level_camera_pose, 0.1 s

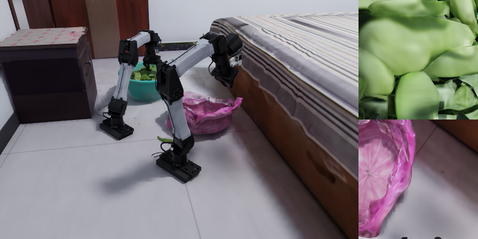R 218 473 1122, 32 88 36, 73 1 -68, 23. L -170 611 1713, 6 97 24, 97 0 -25, 63. Camera 797, 0 50 87, 100 0 0
R554618530532588536573501432023 L458653678506597524597500475063

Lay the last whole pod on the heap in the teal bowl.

R554618530532588536573501432024 L458652679507597525597500475063
